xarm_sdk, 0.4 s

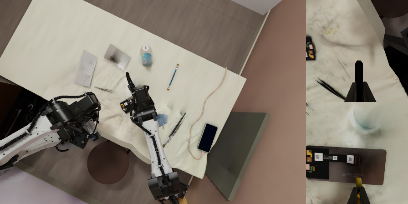R 344 32 68, 14 30 -94, 86 -51 -3, 4. L 168 194 130, -9 -11 -99, -83 56 1, 9. Camera 330 -46 865, 5 2 -100, 44 -90 0
right.set_servo_cartesian([344.2, 32.4, 68.3, -178.0, -19.4, 58.3])
right.set_gripper_position(37)
left.set_servo_cartesian([168.2, 194.1, 130.0, 179.2, -8.1, -124.1])
left.set_gripper_position(84)

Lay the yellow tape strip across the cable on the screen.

right.set_servo_cartesian([331.2, 65.6, 62.0, -179.8, -18.9, 56.1])
right.set_gripper_position(0)
left.set_servo_cartesian([168.4, 193.9, 130.3, 179.2, -8.1, -124.1])
left.set_gripper_position(0)
